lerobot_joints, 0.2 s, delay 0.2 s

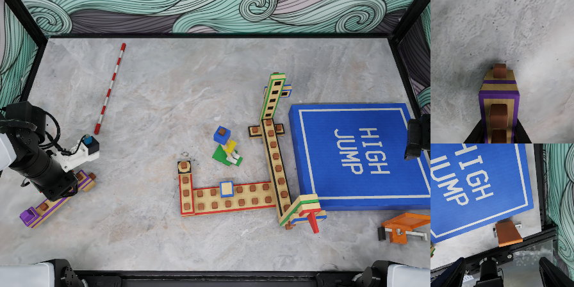R joints -13 84 83 -89 10 2, 222 -392 213, -3 -16 -99, -27 -95 16, 82. L joints 13 85 47 -52 0 55, 223 350 47, 1 -2 -100, -68 -73 1, 31. Camera -3 7 717, 45 0 -89, 0 -100 0
{"right_j1.pos": -13.4, "right_j2.pos": 84.3, "right_j3.pos": 83.3, "right_j4.pos": -89.2, "right_j5.pos": 9.8, "right_j6.pos": 1.8, "right_grip.pos": 87, "left_j1.pos": 13.3, "left_j2.pos": 85.2, "left_j3.pos": 46.8, "left_j4.pos": -51.9, "left_j5.pos": 0.4, "left_j6.pos": 55.3, "left_grip.pos": 33}

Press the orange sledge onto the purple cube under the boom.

{"right_j1.pos": -24.7, "right_j2.pos": 76.6, "right_j3.pos": 74.1, "right_j4.pos": -88.0, "right_j5.pos": 4.5, "right_j6.pos": -15.6, "right_grip.pos": 88, "left_j1.pos": 13.3, "left_j2.pos": 85.2, "left_j3.pos": 46.8, "left_j4.pos": -51.9, "left_j5.pos": 0.4, "left_j6.pos": 55.3, "left_grip.pos": 19}
